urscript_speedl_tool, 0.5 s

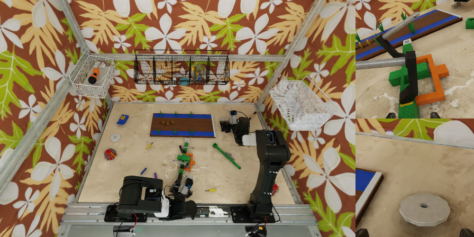R 342 826 647, -21 42 88, 97 1 23, 80. L 37 819 273, 19 16 97, 92 32 -24, 32. Camera 874, 1 78 63, 100 -1 0

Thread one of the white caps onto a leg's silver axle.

speedl(in_tool([0.000, 0.000, 0.001, 0.00, 0.00, 0.00]), a=5) # right
rq_move(34) # right
speedl(in_tool([-0.001, 0.000, -0.001, 0.01, 0.00, 0.00]), a=5) # left
rq_move(167) # left
